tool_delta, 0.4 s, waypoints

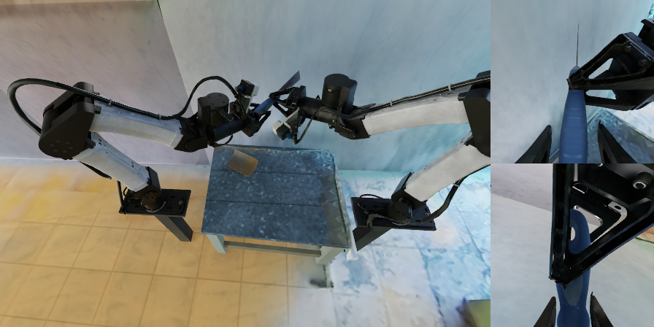R 67 446 545, -84 12 53, -24 -95 -17, 31. L 28 464 520, 76 18 62, 64 -3 -77, 43. Camera 1077, -4 82 57, 100 5 0

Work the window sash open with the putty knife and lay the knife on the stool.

R500500500500500500469 L509499503500502497494
